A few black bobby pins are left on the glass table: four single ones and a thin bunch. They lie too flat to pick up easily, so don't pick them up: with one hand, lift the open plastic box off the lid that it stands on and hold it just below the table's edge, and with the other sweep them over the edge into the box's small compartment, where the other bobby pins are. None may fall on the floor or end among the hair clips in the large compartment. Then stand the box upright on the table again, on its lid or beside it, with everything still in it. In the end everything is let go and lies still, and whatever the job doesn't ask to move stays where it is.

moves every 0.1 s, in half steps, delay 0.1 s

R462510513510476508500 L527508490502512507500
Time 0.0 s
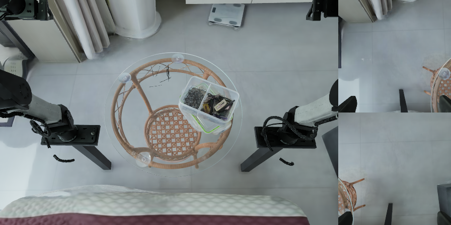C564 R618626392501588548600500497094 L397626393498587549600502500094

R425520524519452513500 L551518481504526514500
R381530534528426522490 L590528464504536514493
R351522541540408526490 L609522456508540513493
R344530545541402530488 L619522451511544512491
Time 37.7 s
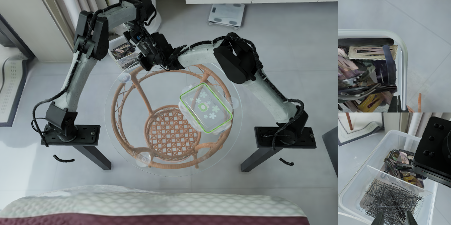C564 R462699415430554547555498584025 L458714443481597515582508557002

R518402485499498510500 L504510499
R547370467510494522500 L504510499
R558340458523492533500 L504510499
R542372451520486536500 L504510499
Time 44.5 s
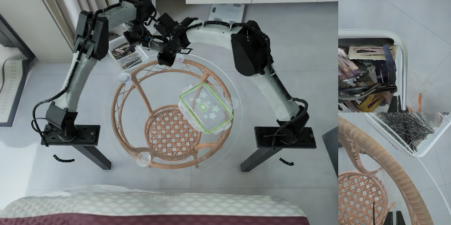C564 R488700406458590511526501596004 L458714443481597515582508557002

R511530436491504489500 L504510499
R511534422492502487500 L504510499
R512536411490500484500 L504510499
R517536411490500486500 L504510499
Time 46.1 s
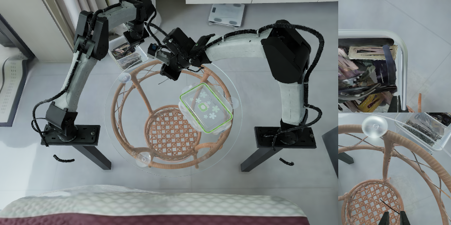C564 R492687385442578525538499593014 L458714443481597515582508557002

R522434543539532585506 L504510499
R508446539532524568506 L504510499
R507466530525518552500 L504510499
R505480523515512530500 L504510499
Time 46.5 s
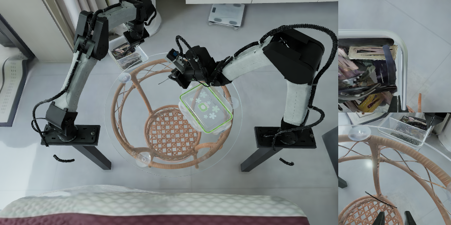C564 R500691386429558540550501587023 L458714443481597515582508557002

R511506510505508510500 L504510499
R504504501501500503500 L504510499
R497496495500496500500 L504510499
R497496495 L504510499
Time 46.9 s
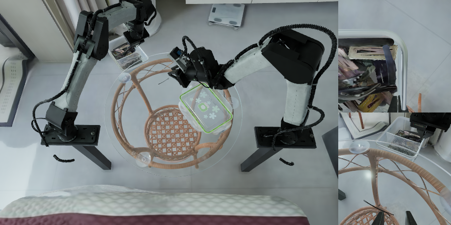C564 R500689388426550544551501586024 L458714443481597515582508557002

R499496496 L504510499
R499494497 L504510499
R499494497 L504510499
R498492499 L504510499
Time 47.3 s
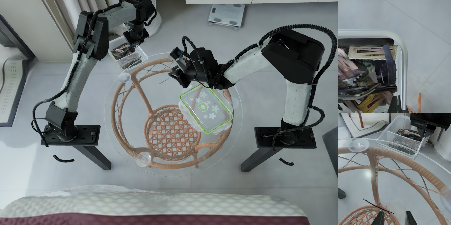C564 R500689387426551544551501586024 L458714443481597515582508557002

R496492499 L504510499
R496492499 L504510499
R496492499 L504510499
R498492499 L504510499
R498492499 L504510499
R496492499 L504510499
R496492499 L504510499
R496492499 L504510499
R488496498504526506500 L504510499
R480500496508556509500 L504510499
R488524485506570500500 L504510499
R501548484503574491500 L504510499
R512562496494554485500 L504510499
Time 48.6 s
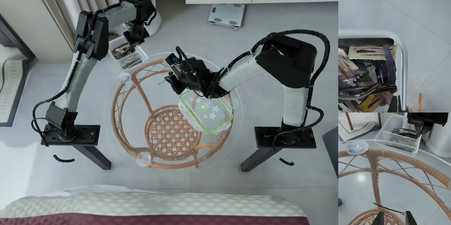C564 R496691382434551556564500576024 L458714443481597515582508557002

R514574496485532482500 L504510499
R515564505490518492500 L504510499
R509552503497508501500 L504510499
R498538506499498502500 L504510499
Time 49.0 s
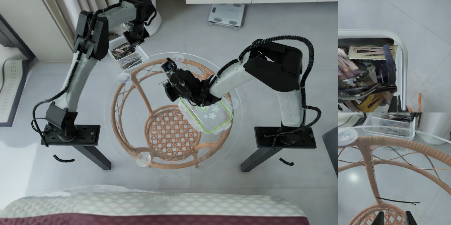C564 R495698380444556561574500567024 L458714443481597515582508557002

R489532507497490497500 L504510499
R483540513494480492500 L504510499
R474546521493472489500 L504510499
R464546532497468491500 L504510499
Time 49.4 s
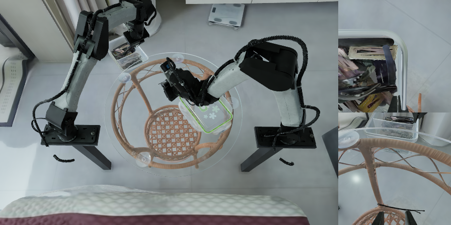C564 R492699382441555560572502569024 L458714443481597515582508557002

R459546535500466494500 L504510499
R454550537501466496500 L504510499
R449558538501468496500 L504510499
R459580535492474485500 L504510499
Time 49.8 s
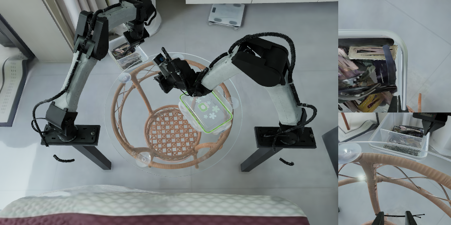C564 R484699391433551553563502578024 L458714443481597515582508557002

R471602530484480472500 L504510499
R475606530482488467500 L504510499
R477610530482494467500 L504510499
R484612524482496467500 L504510499
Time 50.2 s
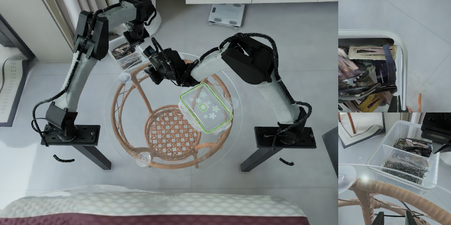C564 R472699400429549550558502582024 L458714443481597515582508557002

R489614520482496467500 L504510499
R497618516482496467500 L504510499
R502620513481496468500 L504510499
R504622514481496468500 L504510499
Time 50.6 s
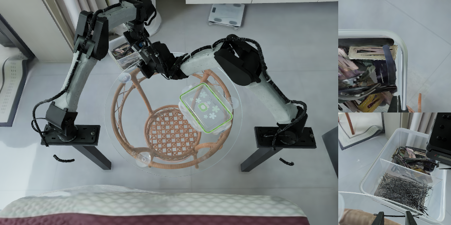C564 R463699407429550549558501582024 L458714443481597515582508557002

R504624514481496468500 L504510499
R492580516487496477500 L504510499
R485534518492496485500 L504510499
R511468499494504492500 L504510499
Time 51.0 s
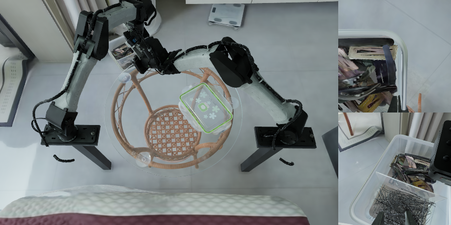C564 R457700413430551549558501582024 L458714443481597515582508557002

R530402487500512500500 L504510499
R557370460508524513525 L504510499
R573332446518536527525 L504510499
R581352421519544532539 L504510499
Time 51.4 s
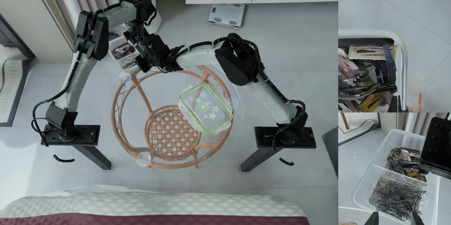C564 R464694409435556551562500579042 L458714443481597515582508557002

R583390403518548529527 L504510499
R577438408510540520528 L504510499
R572470423504532512515 L504510499
R543476459503520509508 L504510499
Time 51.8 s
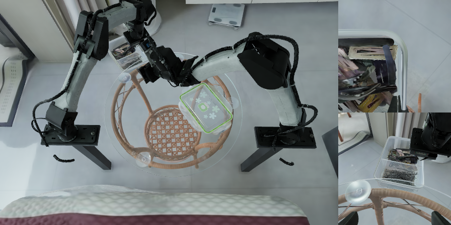C564 R476682390440549563572500569085 L458714443481597515582508557002

R521474486501510509500 L504510499
R505482504502504507500 L504510499
R503498503500500500500 L504510499
R503496503 L504510499
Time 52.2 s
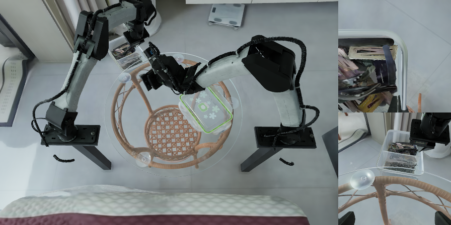C564 R479683386442550564574500567089 L458714443481597515582508557002

R503496503 L504510499
R503496503 L504510499
R503496503 L504510499
R503496503 L504510499
R503496503 L504510499
R503496503 L504510499
R503496503 L504510499
R501496503 L504510499
R501496503 L504510499
R500496500 L504510499
R500496500 L504510499
R500496500 L504510499
R501496498 L504510499
R501496498 L504510499
L504510499
L504510499
R520478511503494505500 L483508526506500496499
R539462521503490509500 L460508550510504495499
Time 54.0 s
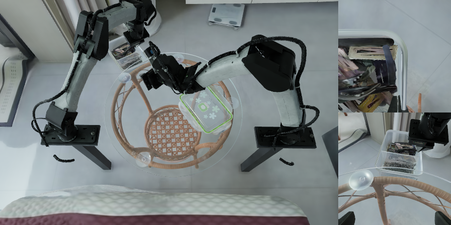C564 R479683386442550564574500567089 L458714443481597515582508557002

R571452540505488510500 L449472546509504497499
R584442553506486515500 L437430542510504501499
R591446557506486513500 L432390526508506507499
R594458554506486508500 L422352514507506511499
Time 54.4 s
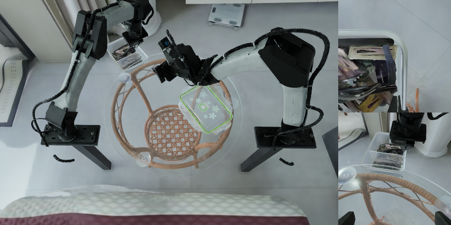C564 R493679394441551563573501568089 L457715442486598511582506557002

R593466550506486506500 L421314510511508510499
R596470549505484504500 L425286509516508509499
R599482543500484500500 L444284509521516507499
R603494538495486496500 L458298505523524508499
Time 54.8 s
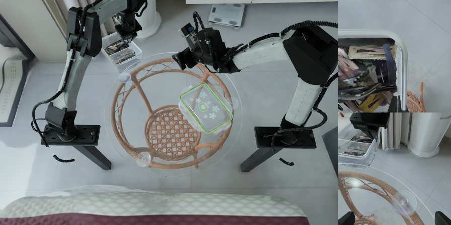C564 R513675406440550562573502568089 L452700439485599506581509558002

R601498533495484496500 L494346504534544505499
R599502531493484496500 L527384507544562502499
R594484542498484499500 L563412483544582500499
R587464550501484503500 L592422478547594497499
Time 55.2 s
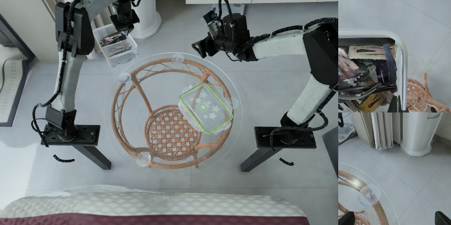C564 R533673416441551562573503568089 L455685431488599509590507543002

R570462544504486501500 L596428471547598497499
R553460538506490502500 L592428465546596496499
R523468527508494503500 L588428464544594494499
R505480516508498503500 L588428462542594493499
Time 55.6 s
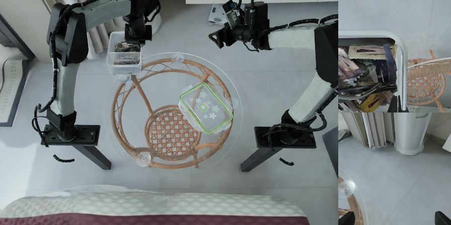C564 R548670425441551563574503567089 L472684412497599514600503498002

R493488508506498502500 L591428461543594491499
R489490507 L594432459542594489499
R491492508 L597432456542594487499
R491494508504498501500 L601432456541594484499
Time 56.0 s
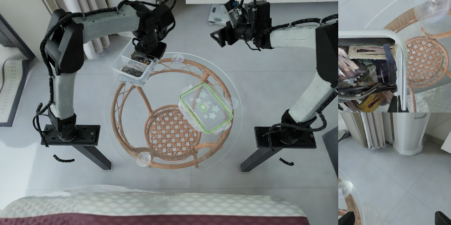C564 R549670426442551563574503567089 L486683393506599513589501454002

R491496508 L612438461540594482499
R491496508 L621444464538592481499
R491496508 L614448456533594484499
R491498508 L606452449530594487499
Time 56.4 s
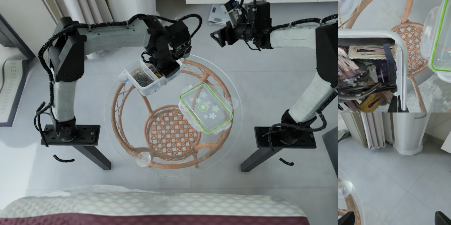C564 R549670426442551563574503567089 L500681374514599508559498419002

R491498508504500501500 L605462444527594488499
R491498508 L599472442525594489499
R491498508 L604474442523596487499
R493498508 L608470441524598485499
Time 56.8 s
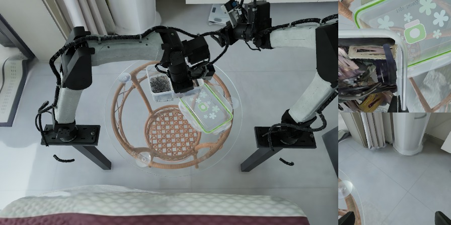C564 R549670426442551563574503567089 L515680355518598500517497401002

R495498509 L608468441523596482499
R497500509 L605470438521596482499
R497502508 L597480467522576478499
R497504508 L592490497524556472499
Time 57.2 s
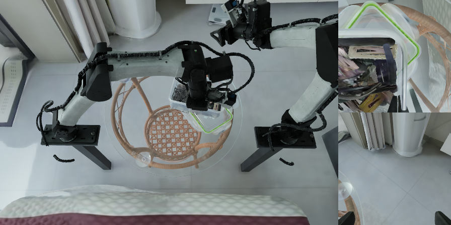C564 R549669426441550564574502567089 L529679336519598490472496404002

R496506505 L585488535526530460499
R498506506 L588478559528514448499
R498506506 L577482568526506452499
R498506506 L568478567525504456499
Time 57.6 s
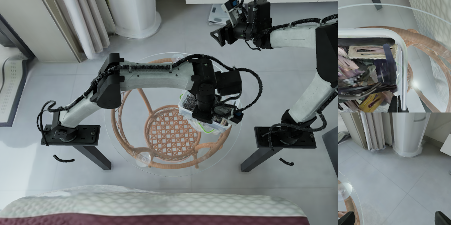C564 R549669426441550564574502567089 L534686330519597487457497410002

R496508505 L562466567525504458499
R498508506 L553478564523504463499
R498506506 L546478564523504468499
R499506504 L542480563522504472499
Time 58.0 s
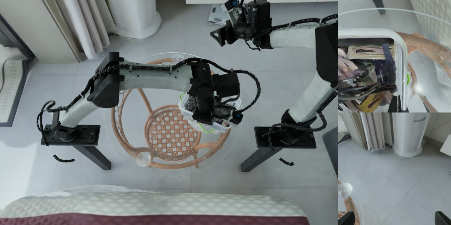C564 R549669426441549564574502567089 L535688330523597488457499410002

R499506504 L514500553518502489499
R499506504 L487522544513498504499
R499506504 L487522544513498504499
R499506504 L491520547514498503499
R499506504 L492520550514498503499
R499504504 L492520550514498503499
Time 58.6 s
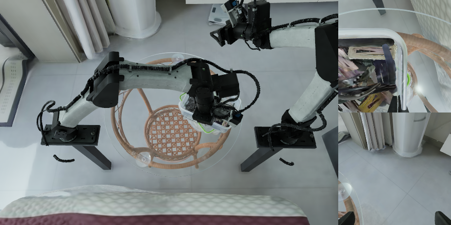C564 R549669426441550564574502567089 L535688330524596488457500410002

L491520552514498503499
R497498501 L491520552514498503499
R497496501 L492520550514498503499
R499498502 L492520550514498503499
L492520550514498503499
L491520552514498503499
L491520552514498503499
L492520544514500503499
L492520544514500503499
L492520544514500503499
L492520544514500503499
L492518544514500503499
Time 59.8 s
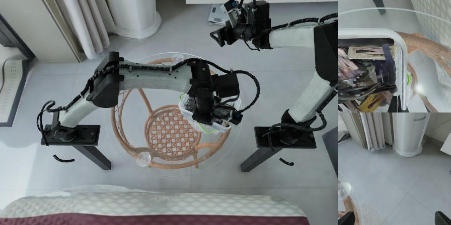C564 R549670427441550564574502567089 L535688330523597489456500410002

L495516540512498502499
L496516537510498501499
L496516537510498501499
L496514537510496501499
